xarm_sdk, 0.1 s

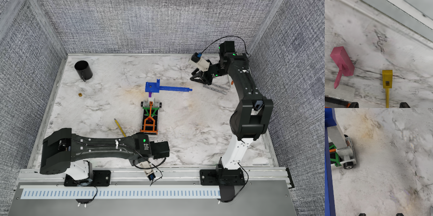R 422 -178 207, 24 71 -66, 95 -31 1, 28. L 94 72 77, 28 14 -95, -50 87 -2, 38. Camera -144 -15 923, 48 -2 -87, -1 -100 2
right.set_servo_cartesian([422.5, -178.2, 207.4, 179.4, -48.9, 72.1])
right.set_gripper_position(260)
left.set_servo_cartesian([94.1, 71.8, 77.4, -179.1, 18.1, -149.9])
left.set_gripper_position(351)

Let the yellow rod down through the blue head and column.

right.set_servo_cartesian([422.6, -178.9, 208.2, 179.5, -49.0, 71.9])
right.set_gripper_position(262)
left.set_servo_cartesian([99.7, 87.4, 80.1, -180.1, 22.0, -147.5])
left.set_gripper_position(353)
